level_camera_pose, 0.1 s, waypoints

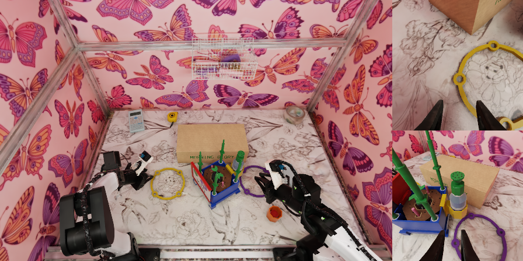R 224 719 366, -53 40 75, 83 7 55, 22. L -220 827 441, 49 71 50, 71 0 -70, 42. Camera 880, -1 77 64, 100 1 0
R556680341447540575583507555022 L445707360549571550571500430042

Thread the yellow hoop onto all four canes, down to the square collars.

R571694345478573565597507525023 L448711366549571551571501430042
